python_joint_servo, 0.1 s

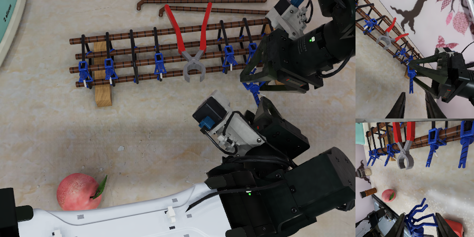R joints 11 104 88 -60 -36 15, 363 -130 164, 9 61 -79, 5 -79 -61, 44. L joints -73 117 91 -20 -62 -95, 286 -119 196, 94 -4 -33, 24 -61 76, 29. Camera 4 -2 710, 47 0 -88, -1 -100 -1
right.servo_j([0.199, 1.815, 1.536, -1.039, -0.625, 0.263])
right.gripper.move(0.044)
left.servo_j([-1.277, 2.034, 1.584, -0.349, -1.080, -1.661])
left.gripper.move(0.029)

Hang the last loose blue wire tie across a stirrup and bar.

right.servo_j([0.198, 1.807, 1.568, -1.021, -0.649, 0.261])
right.gripper.move(0.028)
